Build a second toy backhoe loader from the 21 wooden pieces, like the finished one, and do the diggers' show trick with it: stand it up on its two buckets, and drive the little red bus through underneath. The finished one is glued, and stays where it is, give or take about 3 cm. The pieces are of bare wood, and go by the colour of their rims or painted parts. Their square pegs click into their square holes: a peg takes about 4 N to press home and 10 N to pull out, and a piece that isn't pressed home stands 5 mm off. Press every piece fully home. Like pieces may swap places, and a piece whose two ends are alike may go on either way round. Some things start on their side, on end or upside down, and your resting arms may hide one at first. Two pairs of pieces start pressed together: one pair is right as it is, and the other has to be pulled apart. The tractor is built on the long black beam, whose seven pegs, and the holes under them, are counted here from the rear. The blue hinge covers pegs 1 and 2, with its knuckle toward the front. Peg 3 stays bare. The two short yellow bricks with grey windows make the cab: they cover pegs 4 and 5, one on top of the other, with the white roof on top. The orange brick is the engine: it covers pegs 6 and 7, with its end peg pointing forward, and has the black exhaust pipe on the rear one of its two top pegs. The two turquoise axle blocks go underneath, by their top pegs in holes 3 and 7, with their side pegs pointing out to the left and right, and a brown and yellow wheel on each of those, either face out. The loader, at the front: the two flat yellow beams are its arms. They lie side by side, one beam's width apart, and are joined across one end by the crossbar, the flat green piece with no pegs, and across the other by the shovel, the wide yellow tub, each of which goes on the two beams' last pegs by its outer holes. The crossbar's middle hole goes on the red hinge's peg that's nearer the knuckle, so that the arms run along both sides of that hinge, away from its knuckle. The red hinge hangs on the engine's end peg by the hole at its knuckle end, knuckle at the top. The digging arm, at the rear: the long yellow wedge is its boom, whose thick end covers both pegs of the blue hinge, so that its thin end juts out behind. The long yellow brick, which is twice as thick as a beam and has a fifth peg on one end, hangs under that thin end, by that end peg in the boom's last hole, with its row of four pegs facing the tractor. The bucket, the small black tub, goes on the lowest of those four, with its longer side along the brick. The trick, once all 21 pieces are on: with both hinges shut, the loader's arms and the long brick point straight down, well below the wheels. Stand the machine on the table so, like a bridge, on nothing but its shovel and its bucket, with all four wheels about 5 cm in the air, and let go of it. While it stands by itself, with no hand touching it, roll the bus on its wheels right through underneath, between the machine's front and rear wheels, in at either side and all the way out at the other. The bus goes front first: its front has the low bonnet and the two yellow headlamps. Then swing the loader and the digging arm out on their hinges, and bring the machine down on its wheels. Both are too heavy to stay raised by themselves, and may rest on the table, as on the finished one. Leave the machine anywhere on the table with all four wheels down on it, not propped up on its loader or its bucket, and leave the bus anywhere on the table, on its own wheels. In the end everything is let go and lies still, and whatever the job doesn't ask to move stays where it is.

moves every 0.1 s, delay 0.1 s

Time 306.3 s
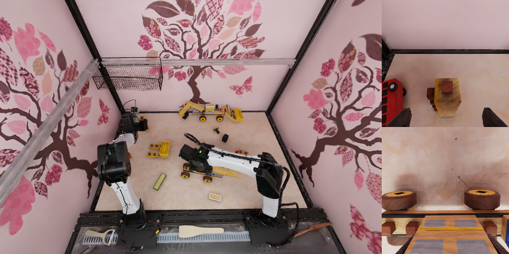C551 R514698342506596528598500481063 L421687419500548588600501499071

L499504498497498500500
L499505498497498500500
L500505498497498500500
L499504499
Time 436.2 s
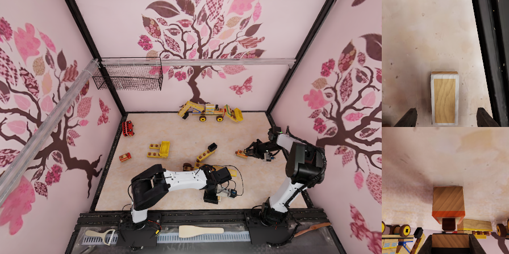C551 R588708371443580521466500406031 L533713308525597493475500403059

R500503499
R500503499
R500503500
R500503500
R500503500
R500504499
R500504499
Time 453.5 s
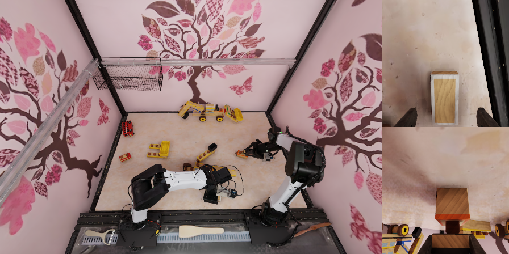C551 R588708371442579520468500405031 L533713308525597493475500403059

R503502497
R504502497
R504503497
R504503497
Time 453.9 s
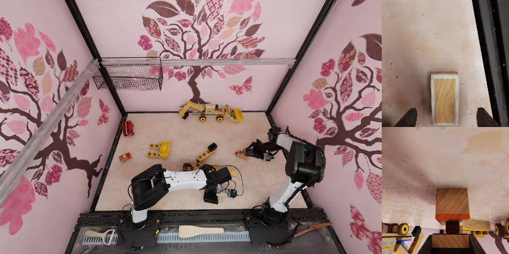C551 R588708371441578521468501405031 L533713308525597493475500403059

R505503497
R505503497
R505503497
R505503497
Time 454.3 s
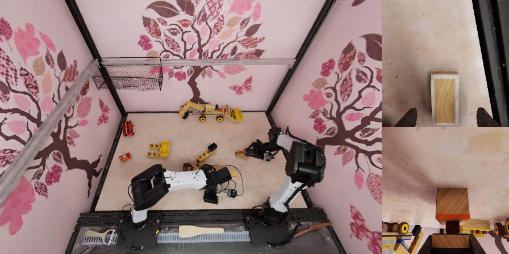C551 R588708371441578521468501405031 L533713308525597493475500403059

R505503497498501498490
R505503497498501498490
R505503497498501498490
R505503497498501498490
R505503497498501498490
R504503497498501498490
R504503497498501498490
R504503497498501498490
R504503497498501498490
R504503498
R504503497
R504503498
R504503498
R503503498
R503503498
R503503498
R502496500500500498490
R501488502502500497490
R501491501500500498490
R500494499
R499497498499500499490
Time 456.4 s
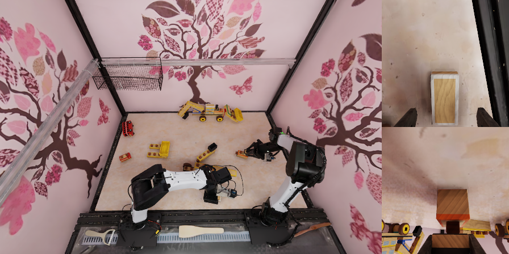C551 R589708371442579521467501405031 L533713308525597493475500403059

R498497497
R498497498
R498498498
R498498498
R498498498
R498498498
R498498498
R498498498
R498499498
R498499498
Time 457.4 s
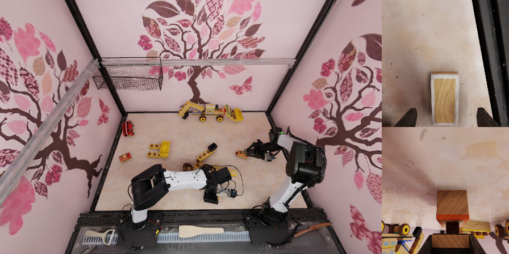C551 R589708371443579521467501406031 L533713308525597493475500403059

R498498499
R498498499
R497498500
R497498500
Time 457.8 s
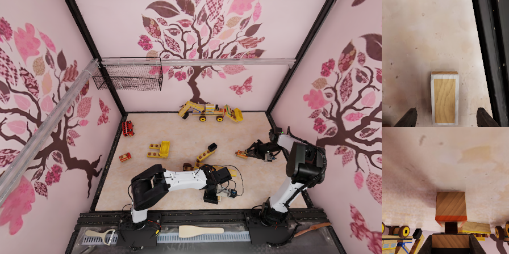C551 R589708370443580520467500406031 L533713308525597493475500403059

R497498500
R497498500
R497498500
R497498500
R498498500
R498499500
R498499501
R498498501
R498498501
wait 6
R499500502
R499500502
R499500502
R499501502
R498501502
R499502502
R499502502
R500502502
R500503502
R500503502
R500503502
R500504502
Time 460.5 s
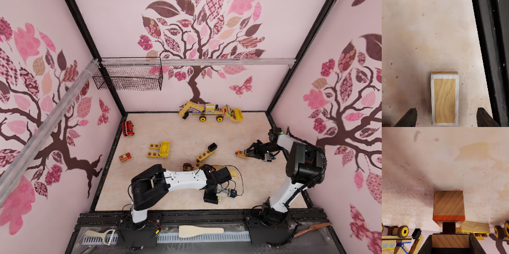C551 R589708370443580520467500406031 L533713308525597493475500403059

R500503502
R501503501
R502498502
R502498502
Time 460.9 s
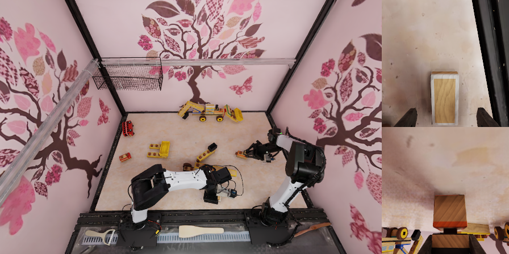C551 R588710370443580519467500405031 L533713308525597493475500403059

R502498502
R502498502
R502498502
R501498502
R501498502
R501498502
R501498501
R500498501
R502505499499500499490
R504512496498501498490
R505515494496501497490
R506518491495501496490
R506517491495501496490
R505516491495501497490
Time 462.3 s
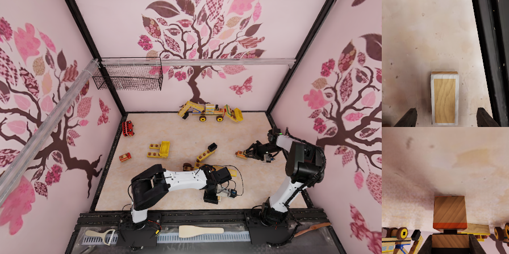C551 R588710370443580520467500405031 L533713308525597493475500403059

R505515492495501497490
R505514492495501497490
R505514491495501497490
R505515491495501497490
R505513492495501497490
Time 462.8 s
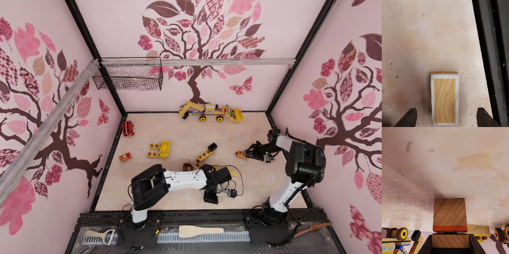C551 R589711370443580520467500406030 L533713308525597493475500403059

R504512493495500497490
R504512492495500497490
R504512493496500497490
R504512493495500497490
R504512493496500497490
R502504498498500499490
R500497503501500501490
R500495502
R499492501
R499492501
R499492501
R499492501
R499492501
R500493501
R500493501
R499493501
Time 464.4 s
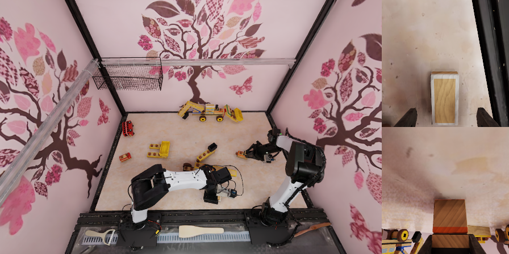C551 R589711370444581519467499406031 L533713308525597493475500403059

R499494502
R499494502
R499494503
R499494504503500502490
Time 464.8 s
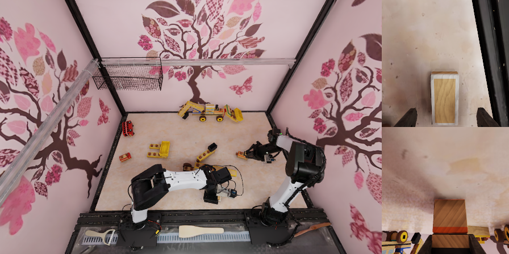C551 R589711369444581519467499406031 L533713308525597493475500403059

R499495504
R499497504
R498498503
R498498502
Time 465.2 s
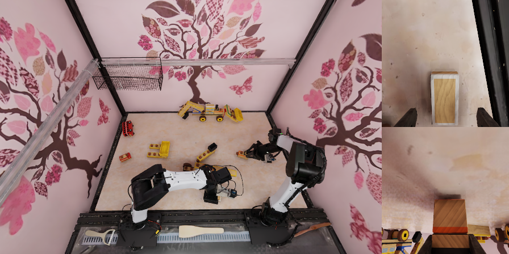C551 R589710369444581520466499406031 L533713308525597493475500403059

R498499502
R499499502
hold
hold
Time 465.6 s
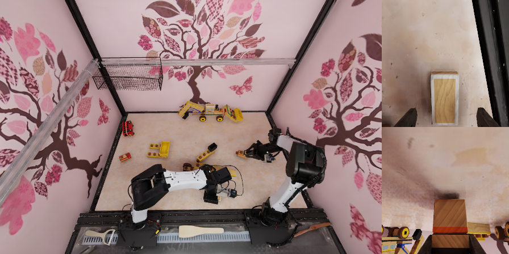C551 R589709370443580520466500406031 L533713308525597493475500403059

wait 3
R499504500 L502504499
R499507500499499499490 L503508498
R498507500499499499529 L504512498
R498507499498499500529 L504516498
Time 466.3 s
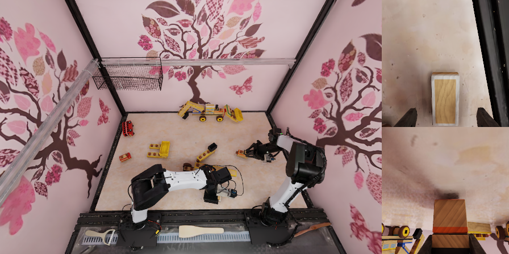C551 R589709370443579521466501406038 L534713309526596494475501403059

R498507498498499500520 L503518499
R498507498 L501518498
R503497498499500500500 L500514497
R507489498500500499500 L500511497
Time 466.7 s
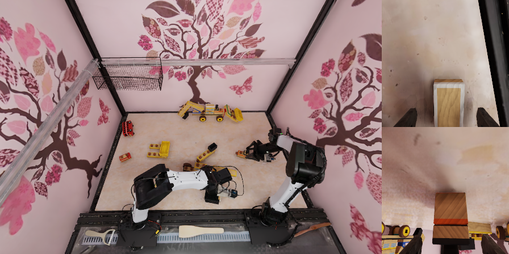C551 R589709371443579521466501406058 L535716309526596494475501403059

R510483499 L499509497
R511482496 L499509497
R510483492 L499510497
R508487489 L498510497
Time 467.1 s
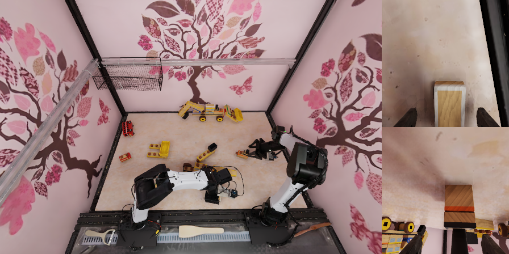C551 R592704372444579524465503406058 L535717309526596494475501403059

R505491489 L498508497
R504492490498498500500 L498506498
R504492491 L499505498
R505491492498499500500 L498505498
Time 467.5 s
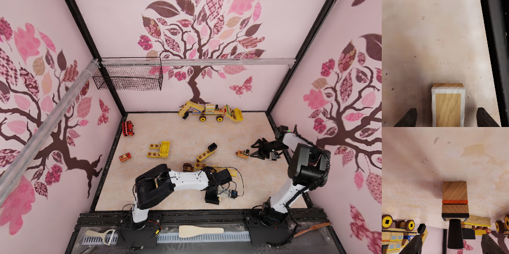C551 R594702370444579522465502406058 L535718309526596494475500403059

R505491492 L498504499
R504492492 L499502500
R502494493
R500496494
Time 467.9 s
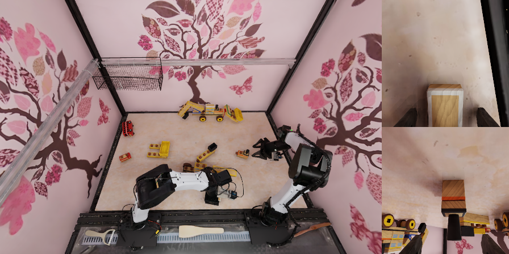C551 R596701369443579522465501406058 L534719308525597493475500403059

R500497496 L500500501
R500497496 L500501500
R500497497 L500501500500500500460
R500498498 L500501500500500501460
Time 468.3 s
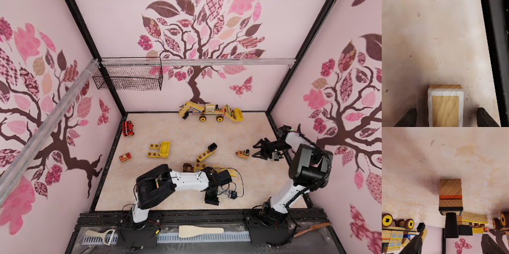C551 R596700368443579521466501406058 L535719308525597493475500403042

L500501500500500501475
L500500500500500501487
L500500500500500501487
L500500500500500501487
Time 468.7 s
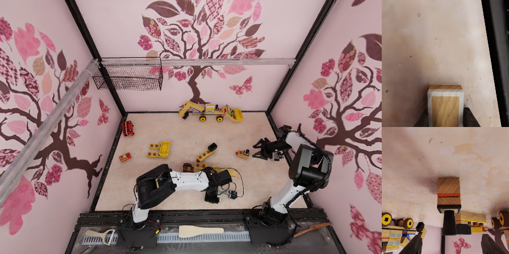C551 R596700368443579521466501406058 L535719308525597493475500403030

hold
hold
hold
hold
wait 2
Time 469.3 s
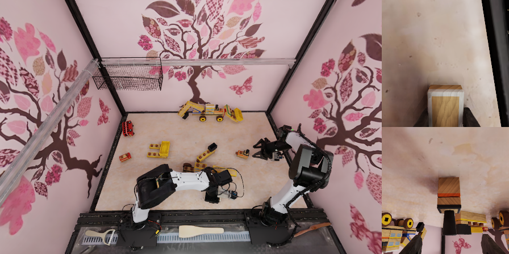C551 R596699368443579521466501406058 L535719308524597494475500403030

R500494502503497498500 L502492501501500498490
R500487504506493497500 L505484502
R499481505509490495500 L507476503501500496490
R498479504510488494500 L510469503502500495490
R496481500509485493500 L509458503502500494490
R495483498509483492500 L506447502501500495490
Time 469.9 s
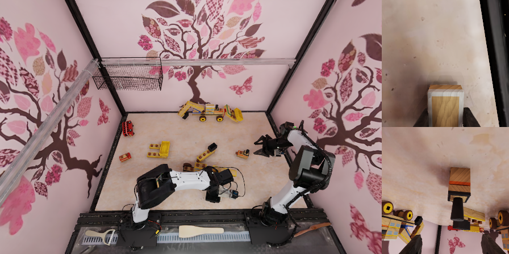C551 R597693370445580525475512404058 L536716309523597494475500403030

R494488496507484493500 L505446501501500494490
R493493496506484493500 L499443507501500494490
R494495496506483493500 L491445512501499496490
R494497497507483493500 L488448515501499497490
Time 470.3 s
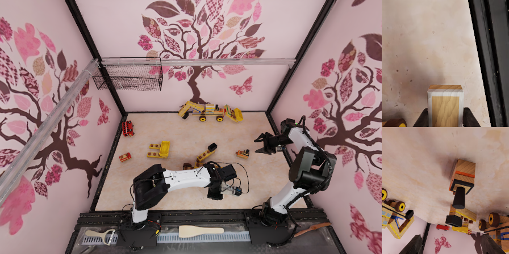C551 R596689370446581523490521403058 L536704309524597494476500403030

R495498498507482493500 L484450523501500496490
R495499498507482493500 L480452527501501496490
R495499499508482493500 L479456527501502496490
R495500499508482493500 L479457528501502496490
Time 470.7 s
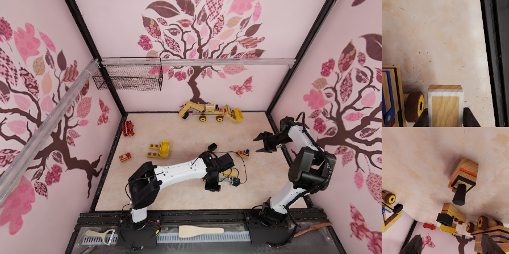C551 R595687371448582522506529404058 L532694319523597496480501402030

R495501499508481492500 L479459527500503497490
R495501500508482493500 L482462523500504496490
R495501501508482493500 L482461523500504496490
R495502500508482493500 L481463521499504496490
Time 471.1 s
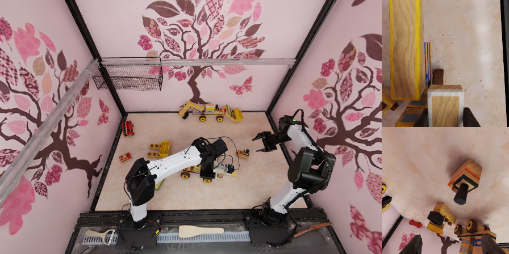C551 R594686370449584520523535409058 L526686329523597498481502402030

R496502500508482493500 L481463521499504496490
R495502501509480492500 L480466523498503496490
R495502501510478491500 L479471524498504497490
R496502501508482493500 L485480514497504498490
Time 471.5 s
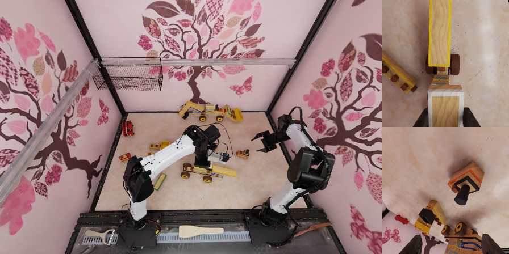C551 R593686371451585519540541418058 L520676339524597499482504402030

R496503501508481493500 L489500502497504498490
R496503500508479492500 L493518491497505498490
R495504501510476491500 L497526490497504498490
R494505500510474491500 L501521494499504496490
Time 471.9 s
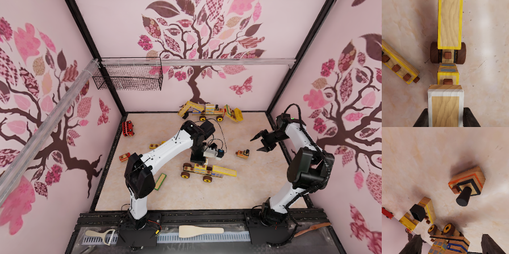C551 R592685371453586518554544428058 L515681340520598495482499402030

R495506500510473491500 L507504500502503493490
R495505501511473491500 L508496501502503492490
R495506502511473491500 L504495499501502494490
R495507502510472491500 L502494498500502495490
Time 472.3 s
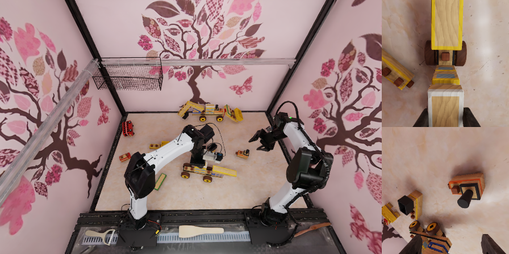C551 R590685370456588516574546451058 L516686341520598495482498402030

R495506502510472491500 L501494498500502495490
R495506502510472491500 L501494499500502495490
R495508502510472491500 L501494499500502495490
R495509501509472492500 L501494498500502495490
